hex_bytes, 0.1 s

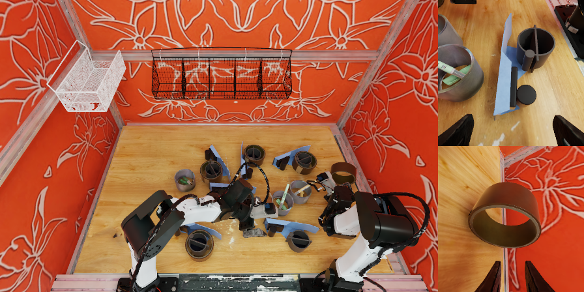R 509 829 477, 61 26 75, 45 -89 -6, 27. L 163 829 328, 78 63 -9, -11 1 -99, 87. Camera 894, 0 77 64, 100 0 0

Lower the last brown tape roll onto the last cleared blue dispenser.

7FF7F9801800800800B748037FF7FC8008008000AB
